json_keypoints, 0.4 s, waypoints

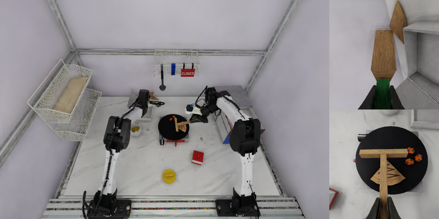R 429 -118 132, -5 63 -77, 100 7 0, 11. L 657 184 100, 88 6 -47, -47 28 -84, 17. Camera -126 54 890, 65 -1 -76, 0 -100 1
{"right": {"points": [434.0, -193.7, 225.2, 412.9, -118.7, 132.5, 444.3, -116.6, 132.4]}, "left": {"points": [551.0, 176.1, 156.7, 647.8, 189.0, 84.6, 665.4, 178.5, 116.0]}}

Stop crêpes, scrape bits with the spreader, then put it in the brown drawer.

{"right": {"points": [433.2, -193.3, 224.8, 417.7, -118.1, 132.1, 437.7, -116.7, 132.0]}, "left": {"points": [540.2, 172.7, 167.3, 636.5, 171.4, 94.9, 646.3, 164.2, 110.8]}}
